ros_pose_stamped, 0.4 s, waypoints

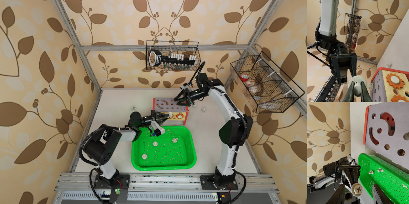R 388 -77 266, -3 87 -50, 3 -50 -87, 43. L 297 -14 240, 16 -98 14, -19 -17 -97, 11. Camera -112 57 875, 63 2 -77, 1 -100 -1
right_pose: {position: {x: 0.3879, y: -0.0767, z: 0.2662}, orientation: {x: -0.866, y: -0.019, z: 0.005, w: 0.500}}
right_gripper: {position: 0.0431}
left_pose: {position: {x: 0.2974, y: -0.0141, z: 0.2399}, orientation: {x: 0.125, y: -0.644, z: 0.755, w: 0.019}}
left_gripper: {position: 0.0111}

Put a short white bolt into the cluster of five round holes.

right_pose: {position: {x: 0.3653, y: -0.0692, z: 0.2712}, orientation: {x: -0.837, y: 0.013, z: 0.065, w: 0.544}}
right_gripper: {position: 0.0435}
left_pose: {position: {x: 0.3054, y: -0.0165, z: 0.2562}, orientation: {x: 0.051, y: -0.631, z: 0.774, w: -0.032}}
left_gripper: {position: 0.0000}
